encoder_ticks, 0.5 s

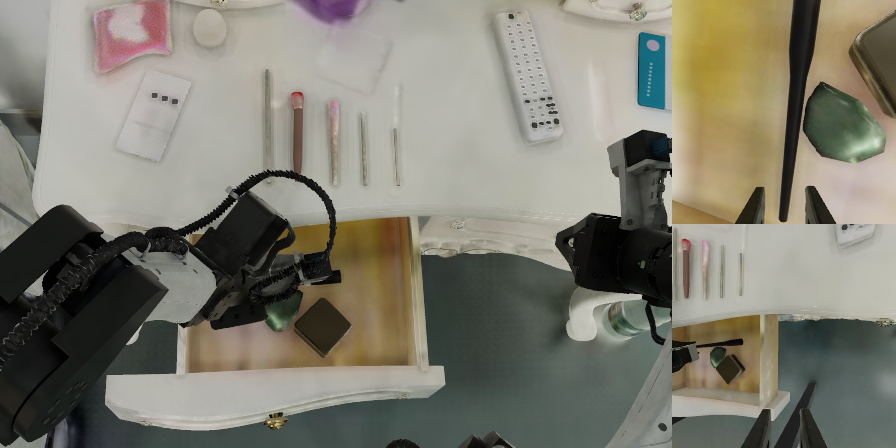R joints -40 73 61 -66 -29 -32, 238 -325 175, 47 24 -85, -1 -96 -28, 18. L joints -41 113 44 0 1 40, 263 -4 -64, 25 -25 -93, -96 -18 -21, 24. Camera -4 4 895, 34 -12 -93, -3 -99 11
1592,2875,2746,1301,1720,1682,18,1580,3330,2546,2046,2065,2502,24

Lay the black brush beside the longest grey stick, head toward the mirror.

1593,2869,2750,1300,1716,1679,18,1588,3424,2554,2118,2075,2524,24
